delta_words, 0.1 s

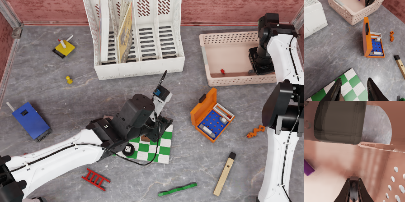R 392 825 508, 18 98 10, 17 7 -98, 12. L 31 724 277, 59 67 45, 72 -19 -67, 43. Camera 847, -1 91 42, 100 1 0

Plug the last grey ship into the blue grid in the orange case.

R up 2 tipaway 0 close 12 L right 0 tipaway 0 open 2
